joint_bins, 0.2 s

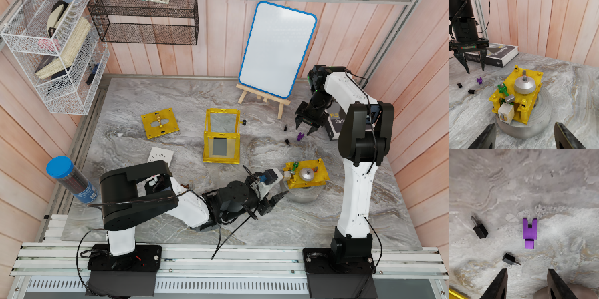R joints 3 133 115 -74 -7 35, 440 -259 61, -5 11 -99, -52 -85 -7, 36. L joints -71 106 36 60 -11 -1, 183 -130 134, 49 -85 -16, -87 -50 0, 56. Camera -151 41 839, 54 -2 -84, 1 -100 2

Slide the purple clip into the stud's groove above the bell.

128 128 128 128 128 128 97 128 128 128 128 128 128 156
